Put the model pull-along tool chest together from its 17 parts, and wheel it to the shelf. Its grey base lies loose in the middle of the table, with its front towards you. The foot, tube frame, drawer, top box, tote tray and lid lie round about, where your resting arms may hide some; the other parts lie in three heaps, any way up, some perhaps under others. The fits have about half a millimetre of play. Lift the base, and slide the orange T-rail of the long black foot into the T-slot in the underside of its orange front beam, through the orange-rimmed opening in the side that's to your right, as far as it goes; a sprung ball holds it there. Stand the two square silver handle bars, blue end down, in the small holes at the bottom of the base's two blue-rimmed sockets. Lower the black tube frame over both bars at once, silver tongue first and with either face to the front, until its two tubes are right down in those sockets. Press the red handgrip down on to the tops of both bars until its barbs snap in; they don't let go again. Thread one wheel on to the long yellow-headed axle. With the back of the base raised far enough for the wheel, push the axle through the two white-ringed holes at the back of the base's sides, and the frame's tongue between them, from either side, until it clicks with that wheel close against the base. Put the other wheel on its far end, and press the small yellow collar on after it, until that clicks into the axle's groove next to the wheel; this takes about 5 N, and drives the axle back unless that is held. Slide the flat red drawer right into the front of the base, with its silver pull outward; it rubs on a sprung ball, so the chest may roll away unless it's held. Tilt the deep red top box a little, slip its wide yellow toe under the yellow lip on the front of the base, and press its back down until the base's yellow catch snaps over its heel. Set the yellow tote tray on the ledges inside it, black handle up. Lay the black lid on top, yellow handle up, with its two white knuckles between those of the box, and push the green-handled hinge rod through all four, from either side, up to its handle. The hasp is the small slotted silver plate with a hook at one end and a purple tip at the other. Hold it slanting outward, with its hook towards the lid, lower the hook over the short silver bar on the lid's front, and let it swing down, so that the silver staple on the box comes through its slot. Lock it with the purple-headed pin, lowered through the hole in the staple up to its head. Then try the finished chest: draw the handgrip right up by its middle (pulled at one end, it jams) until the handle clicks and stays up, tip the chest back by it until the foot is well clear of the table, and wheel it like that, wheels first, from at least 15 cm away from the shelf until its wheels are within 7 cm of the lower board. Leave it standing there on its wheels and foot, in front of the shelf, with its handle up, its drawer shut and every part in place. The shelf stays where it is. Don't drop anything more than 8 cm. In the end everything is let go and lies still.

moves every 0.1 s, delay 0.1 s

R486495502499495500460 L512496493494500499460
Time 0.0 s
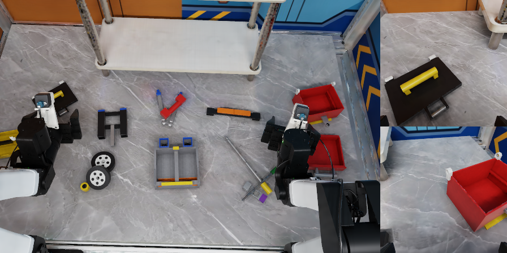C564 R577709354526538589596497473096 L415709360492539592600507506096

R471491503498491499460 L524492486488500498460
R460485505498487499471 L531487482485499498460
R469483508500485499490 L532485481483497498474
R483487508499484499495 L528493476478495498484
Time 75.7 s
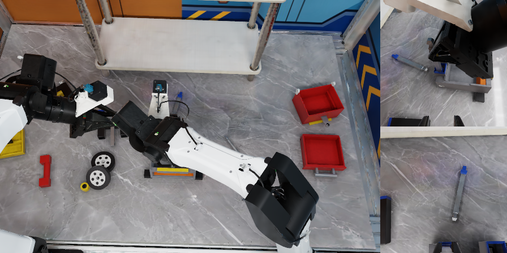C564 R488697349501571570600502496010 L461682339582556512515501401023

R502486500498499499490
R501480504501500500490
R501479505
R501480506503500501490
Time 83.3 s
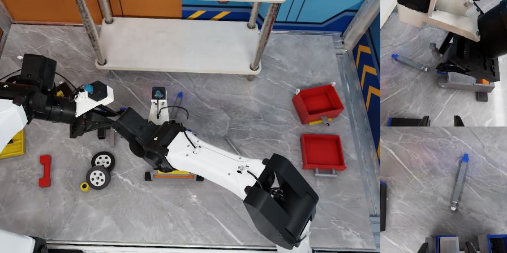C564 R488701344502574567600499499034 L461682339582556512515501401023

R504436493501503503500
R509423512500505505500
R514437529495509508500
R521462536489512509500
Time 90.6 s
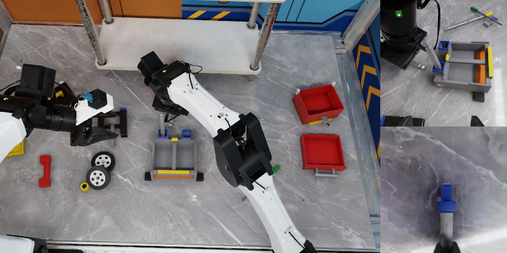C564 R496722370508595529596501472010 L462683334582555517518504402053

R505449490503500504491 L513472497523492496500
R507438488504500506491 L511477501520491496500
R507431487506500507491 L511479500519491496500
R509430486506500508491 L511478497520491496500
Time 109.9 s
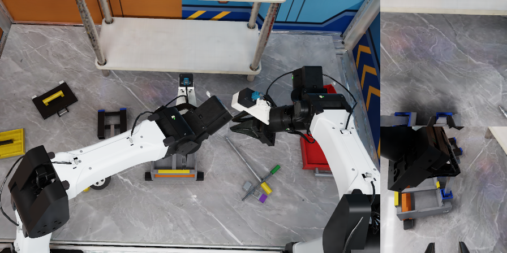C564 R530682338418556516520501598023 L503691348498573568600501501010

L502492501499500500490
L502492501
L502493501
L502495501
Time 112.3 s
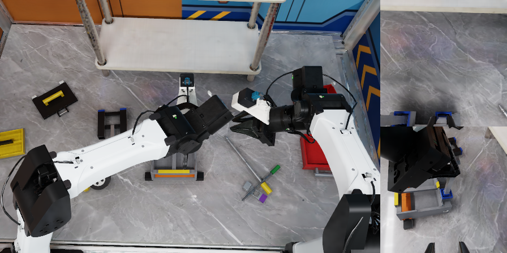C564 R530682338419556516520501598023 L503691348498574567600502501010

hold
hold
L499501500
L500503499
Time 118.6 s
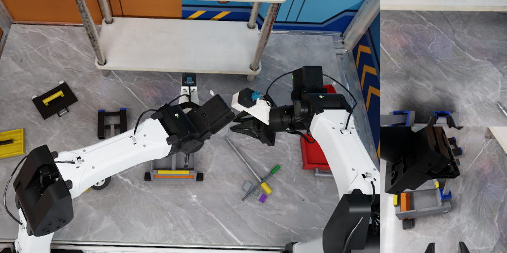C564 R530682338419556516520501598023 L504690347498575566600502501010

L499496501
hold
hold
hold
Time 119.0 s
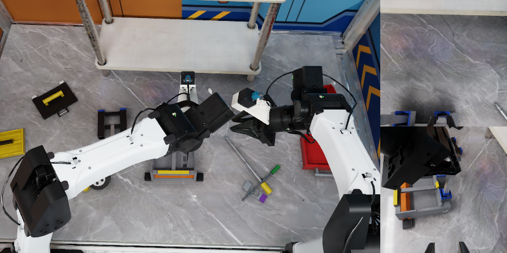C564 R530682338419556516520501598023 L504689347499574567600501501010

hold
L500504500
L500507499
L500510498500500499490
L499511498
L499510497
L500506498
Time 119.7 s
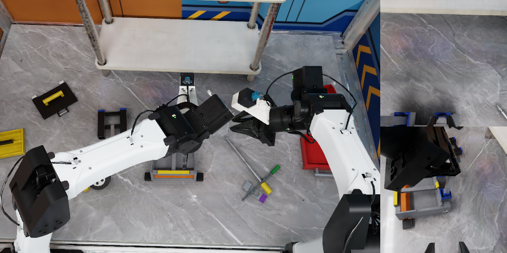C564 R530682338419556516520501598023 L504690348499574567600501501010

L500505498
L500505498
L499506497
L499505498
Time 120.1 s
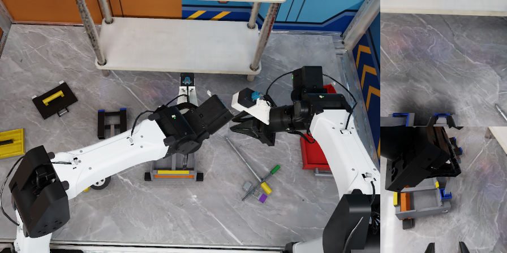C564 R530682338419556516520501598023 L504690348499574568600500501010

L500503498
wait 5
L501503498
L501505498
L501507498
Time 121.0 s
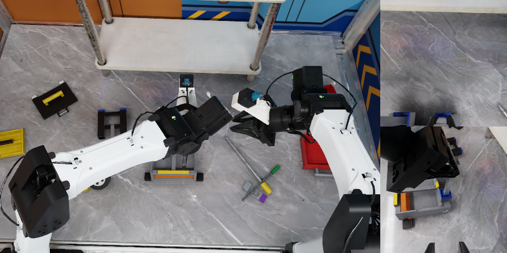C564 R530682338419556516520501598023 L503691347499574567600501501010

L501508498
L501508498
L501509498
L501512498499500500490
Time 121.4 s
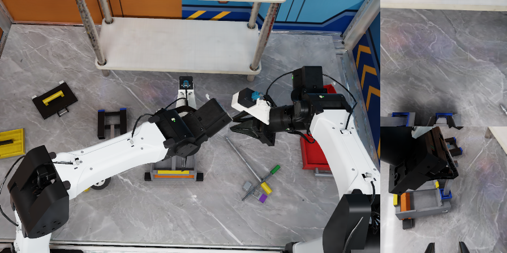C564 R530682338419556516520501598023 L503693347499574568600500501010

L501514498
L500514498
L500514497497500502490
L500514497497500502490
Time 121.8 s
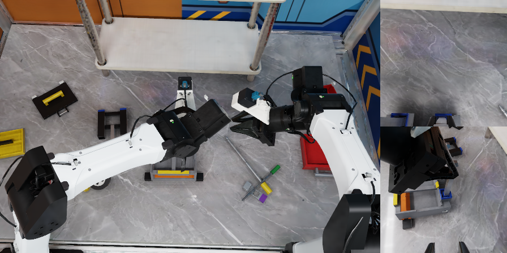C564 R530682338419556516520501598023 L503693347500573568600499501010

L501514498497500502490
L500514498497500502490
L500514497497500502490
L500513498497500502490
L501513497497500502490
L501513498497500502490
L501512498497500502490
L500513496496501503490
L499513495495501504490
L499513495495501504490
L500513495495501504490
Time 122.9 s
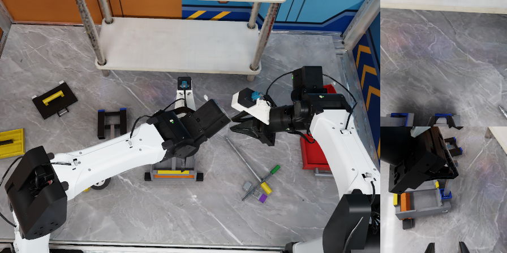C564 R530682338419556516520501598023 L503693347500573568600499502010

L500512496495502504490
L500512496495502504490
L500512496496502503490
L500512495496502503490
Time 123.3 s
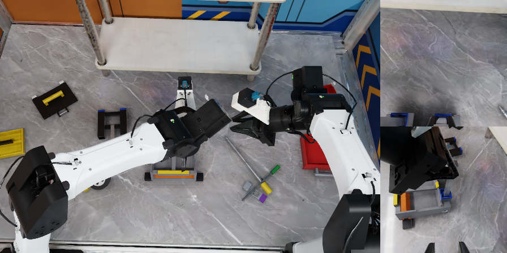C564 R530682338419556516520501598023 L503693347499573568600499502010

L500512496496502503490
L500512496496502503490
L500512496496502503490
L500512496496502503490
L500512496496502503490
L500512496496502503490
L500512496496502503490
L500512496496502503490
L500512496496502503490
L500512496496502503490
L500512496496502503490
L500512495496502503490
L500512496496502503490
L500512495496502503490
L500512496496502503490
L500512496496502503490
L500512496496502503491
L500507497496501503490
L500501499497501503490
L500496500498501502490
L499491501
L498484504501500501490
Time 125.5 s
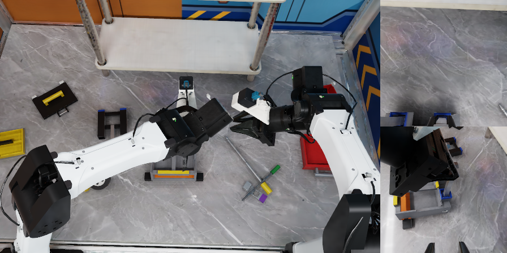C564 R530682338419556516520501598023 L504693347499574567600500501010

L498478506
L499477506
L499479505503500499490
L500483504503500499490
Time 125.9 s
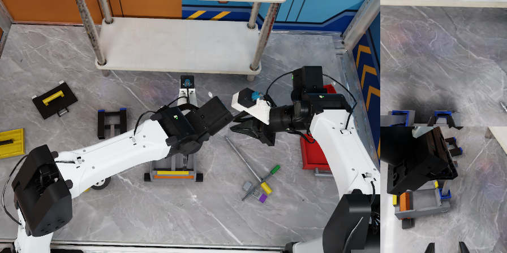C564 R530682338419556516520501598023 L503692347498576565600502501010

L500484504503500499490
L501483505504501498490
L501483505504501498490
L501484505504500498490
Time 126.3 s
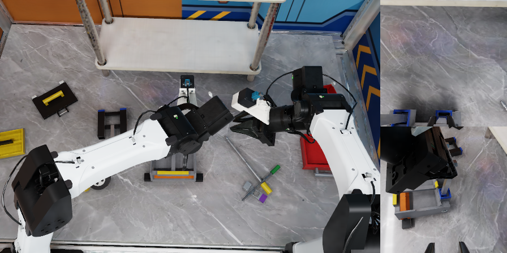C564 R530682338419556516520501598023 L503692347497576565600503501010

L501484505504500498490
L500486504503500498490
L498490503
L497492502
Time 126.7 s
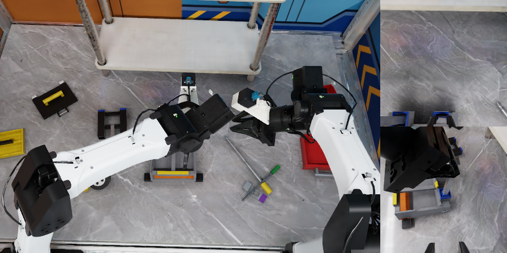C564 R530682338419556516520501598023 L504690347499575566600502500010

L497492502
L498493502
L498495502
hold
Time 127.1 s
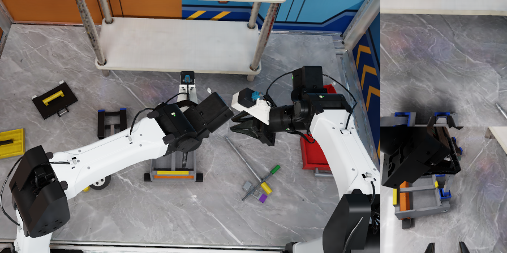C564 R530682338419556516520501598023 L504688348499574567600501500010

hold
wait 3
L500504499
L500507497
L499508497
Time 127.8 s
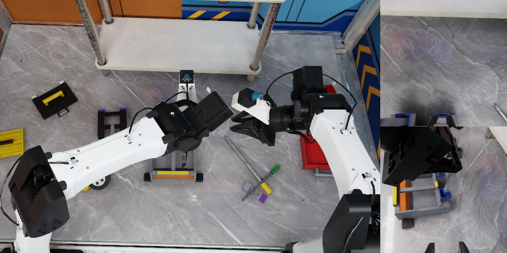C564 R530682338419556516520501598023 L504688348499574568600500501010

L498511495
L498512495499499500490
L499510495
L500507496
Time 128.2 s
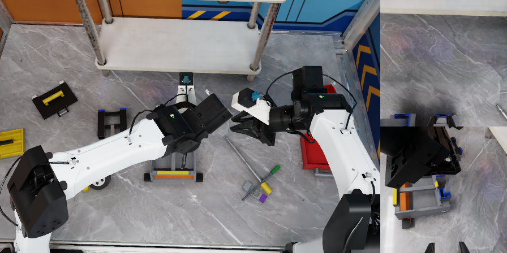C564 R530682338419556516520501598023 L503690348499574568600500501010

L500507496
L500507496
L500507496
L500507496
L500507496
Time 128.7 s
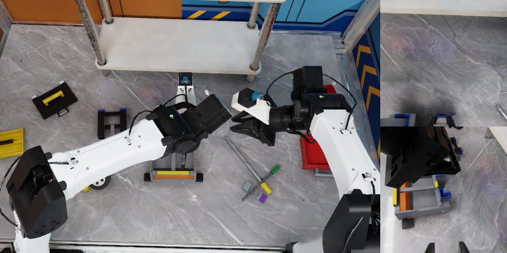C564 R530682338419556516520501598023 L503690348499573568600500501010

L499507497
L499507498
L499506498
L499506498
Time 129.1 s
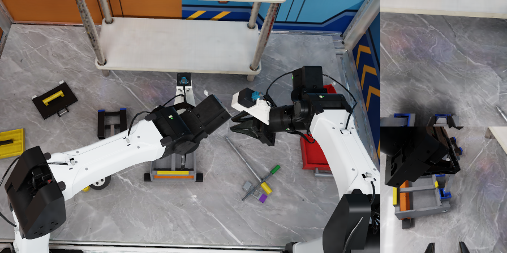C564 R530682338419556516520501598023 L503690348499573568600499502010

L499506498
L499506499
L499506499
L499506499
L499506498
L499506498
L499505499
L501503500
L502499501
L502497500
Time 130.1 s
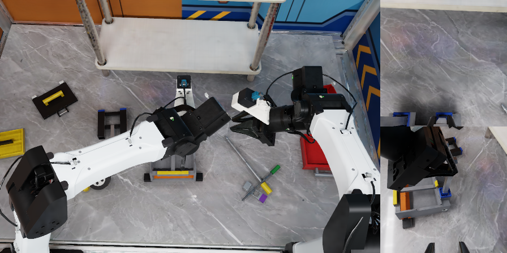C564 R530682338419556516520501598023 L502692347498574567600501502010

L502496501
L502496501
L502496501
L502496501
L502496501
L502497501
L502497501
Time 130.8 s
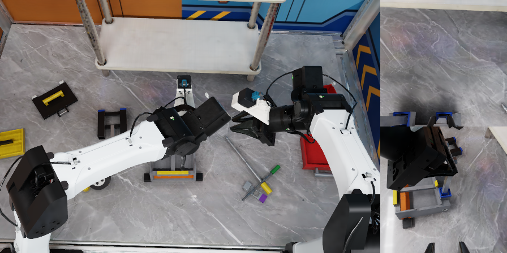C564 R530682338419556516520501598023 L502692347498574567600501502010

L502498501
L501498501
hold
L501501500
L501503500
L501505500
L500507499500499500490
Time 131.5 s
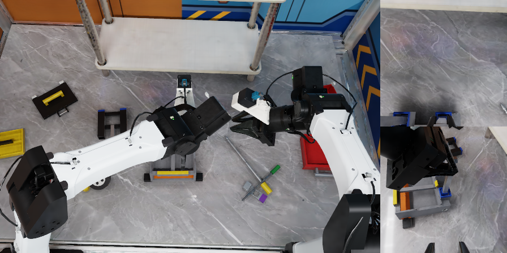C564 R530682338419556516520501598023 L502691347498574567600501502010

L499509499
L499512498
L499515497
L499517497
L499518496499499501490
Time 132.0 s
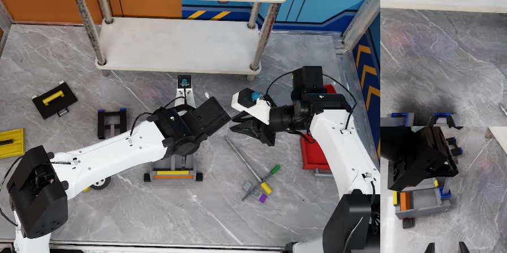C564 R530682338419556516520501598023 L502692347498574567600500502010

L500515497
L499514497
L499514497
L499514497
L499514497
L499513497
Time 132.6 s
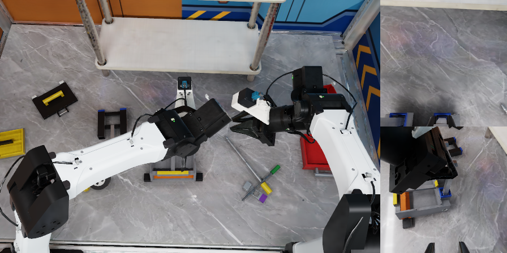C564 R530682338419556516520501598023 L503693347498574567600500502010

L499513497
L498513497
L499513497
L498513497
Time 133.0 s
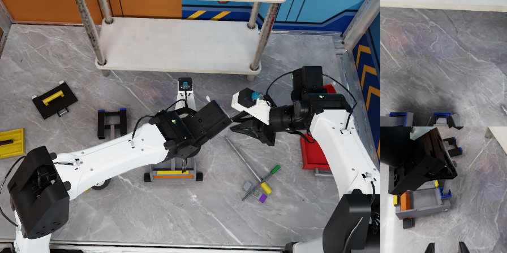C564 R530682338419556516520501598023 L503693347498573568600501502010

L498508498497499500490
L497503500
L497498501
L498494501
L498488502498501500490
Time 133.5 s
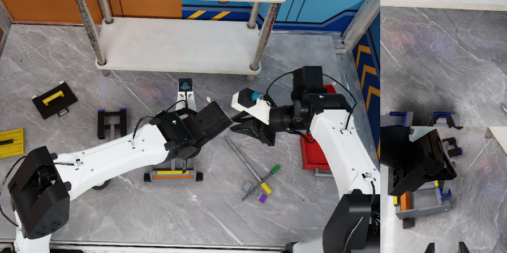C564 R530682338419556516520501598023 L503694346497573568600501503010

L496480503
L496482503
L496483503
L496486502
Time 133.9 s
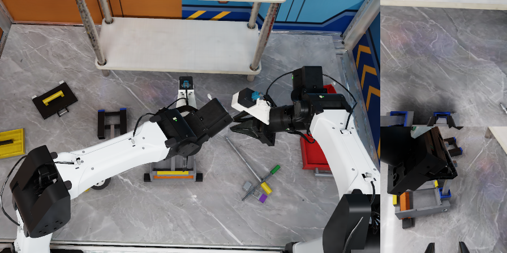C564 R530682338419556516520501598023 L503693347498575567600501502010

L496486502
L497486503
L497486503
L498487503
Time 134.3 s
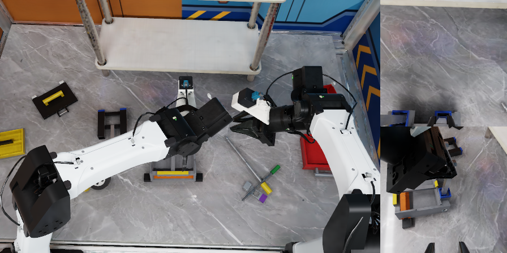C564 R530682338419556516520501598023 L503692347497575566600502502010

L498490501
L499492500
L499493500
L499493500
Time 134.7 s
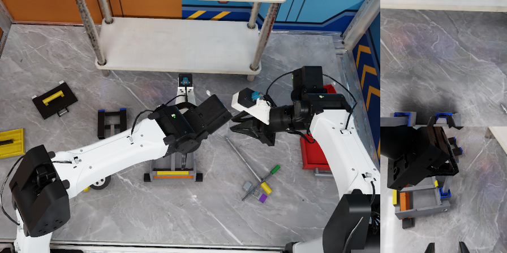C564 R530682338419556516520501598023 L502691347497575566600502502010

L499494500
L499495500
L500498501
L500500501
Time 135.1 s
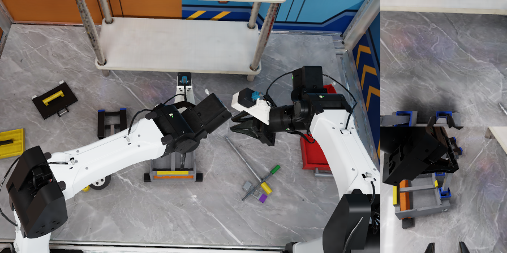C564 R530682338419556516520501598023 L502689347498575567600501502010

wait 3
L502503500
L503506499
L505508498
L506510497501499499490
L505510497
L503510498
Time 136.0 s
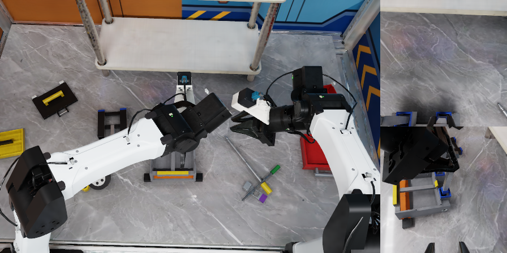C564 R530682338419556516520501598023 L502689347499574567600500502010

L501511498
L501511498
L501511498
L501509498
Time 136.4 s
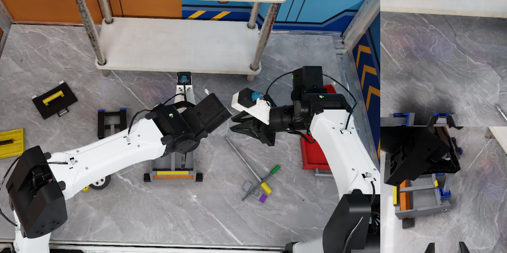C564 R530682338419556516520501598023 L503689348499574567600499503010

L501507498
L501505499
L500505500
L500504501
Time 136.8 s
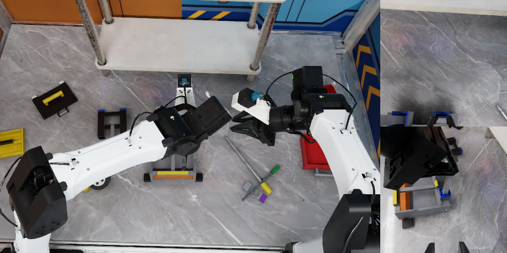C564 R530682338419556516520501598023 L503690347499574567600499503010

L500504500
L500504500
L500504500
hold
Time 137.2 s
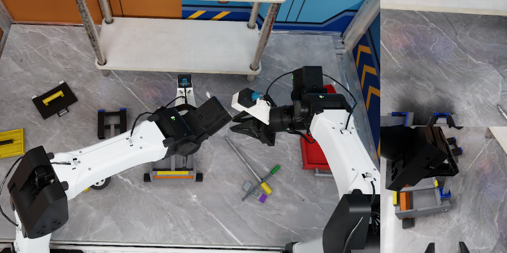C564 R530682338419556516520501598023 L503691347498574568600499503010

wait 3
L500502499
L500504499
L500505499
L500506499
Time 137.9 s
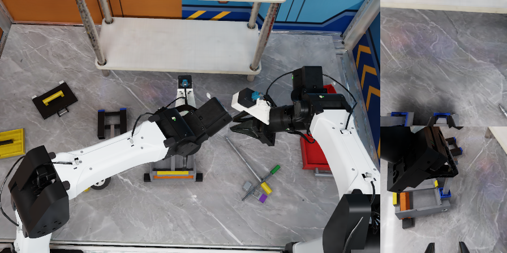C564 R530682338419556516520501598023 L503692347498574567600500503010

L501506499500500501490
L501507499
L500508498
L499509498499500500490
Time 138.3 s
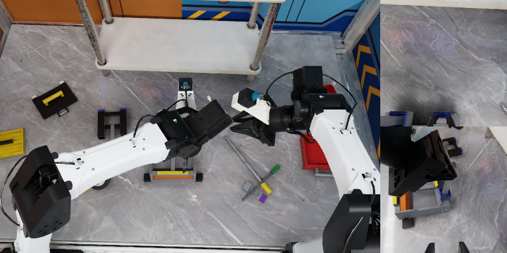C564 R530682338419556516520501598023 L503694346497574567600501503010

L498509498
L499506499
L499504499
L499504499
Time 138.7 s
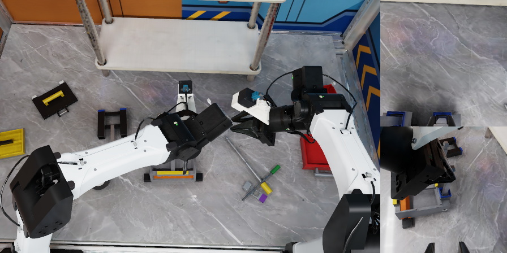C564 R530682338419556516520501598023 L503696346497574567600501503010

L499504499
L499504499
L499504499
L499504499
L499504499
L499504499
L499502499499500500527
L500500500500500500527
L500500500500500500520
hold
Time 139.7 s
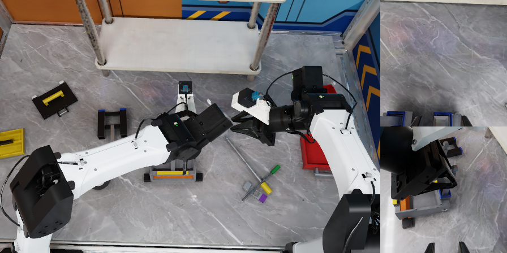C564 R530682338419556516520502598023 L503696346497574567600501503035

L501490494
L501482487
L497470478
L494458472499499499500
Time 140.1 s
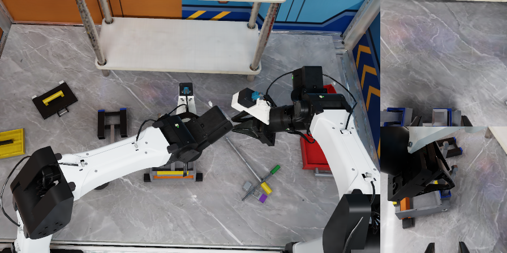C564 R530682338419556516520502598023 L503696344496574567600503503036

L479453479495498497500
L464452487492497495500
L454459491487498495500
L462472494488498496500
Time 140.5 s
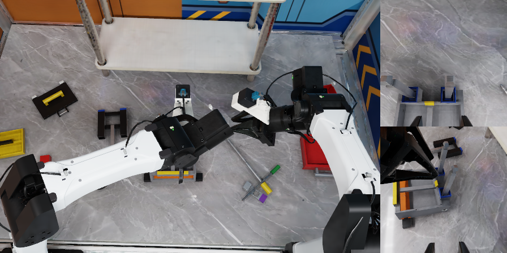C564 R530682338419556516520502598023 L499687338497577564600502503036

L463481491486500498500
L464484487484502498500
L459480487482503497500
L466478489486502496500
